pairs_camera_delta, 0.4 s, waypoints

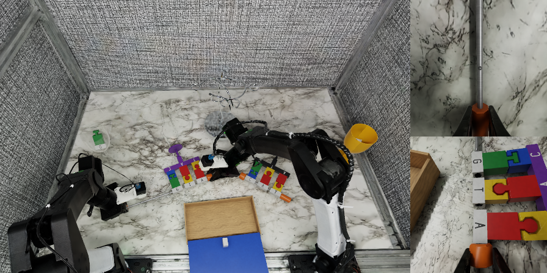R 23 141 900, -66 61 44, -35 -77 53, 23. L -270 237 835, 24 48 84, 35 77 -54, 17. Camera 844, 0 -57 -82

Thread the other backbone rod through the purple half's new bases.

R: rotation rx=+0.0 ry=-0.2 rz=+0.0 grip=-23 | L: position x=+1 y=-3 z=+2 rotation rx=+0.6 ry=-0.3 rz=-0.2 grip=-17
